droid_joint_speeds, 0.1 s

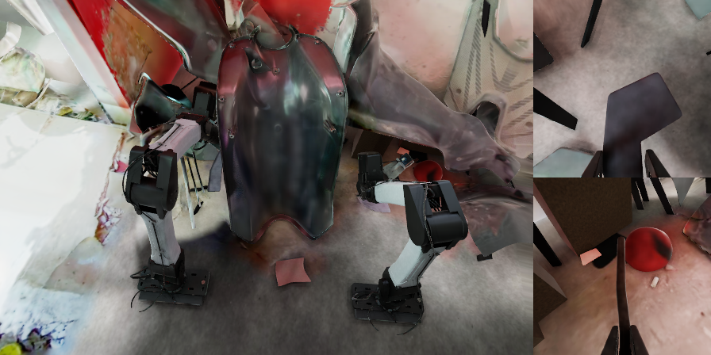R joints 12 101 43 8 52 49, 388 -359 75, 56 -68 -47, -80 -60 -9, 11. L joints -7 108 81 -33 19 24, 454 199 113, 42 -37 -83, -60 -80 5, 36. Camera -198 40 990, 51 2 -86, 8 -100 2

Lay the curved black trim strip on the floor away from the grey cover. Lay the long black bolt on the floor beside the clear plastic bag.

[-0.03, -0.51, -0.46, -0.28, -0.08, 0.14, 1.00, 0.12, -0.33, 0.03, -0.37, 0.16, 0.05, 0.79]
